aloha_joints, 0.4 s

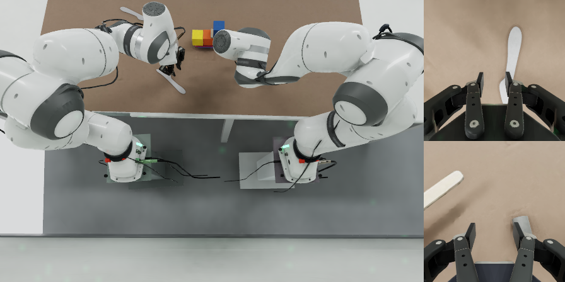R joints 3 -7 43 -142 -42 127 120, 393 -167 89, 41 -43 -81, -71 -71 2, 56. L joints -20 -17 -20 -153 -14 136 103, 322 167 67, -5 -5 -100, -79 61 1, 36. Camera -216 12 1028, 22 -1 -97, 1 -100 1
[-0.342, -0.304, -0.348, -2.670, -0.251, 2.380, 1.798, 0.42, 0.044, -0.114, 0.753, -2.483, -0.730, 2.225, 2.096, 0.64]

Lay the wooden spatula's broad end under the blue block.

[-0.349, -0.381, -0.369, -2.766, -0.203, 2.419, 1.830, 0.41, 0.063, -0.218, 0.777, -2.608, -0.836, 2.291, 2.150, 0.63]
